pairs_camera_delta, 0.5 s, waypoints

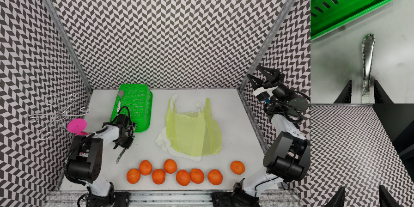R 415 -130 670, -73 -66 16, 25 -48 -84, 50. L -171 240 949, 6 50 86, 90 35 -27, 35. Camera 903, -1 -63 -78

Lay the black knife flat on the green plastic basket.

R: position x=+0 y=+1 z=+0 rotation rx=-0.1 ry=+0.0 rz=-0.2 | L: position x=+2 y=+15 z=-3 rotation rx=-2.0 ry=+0.5 rz=+0.2 grip=-35
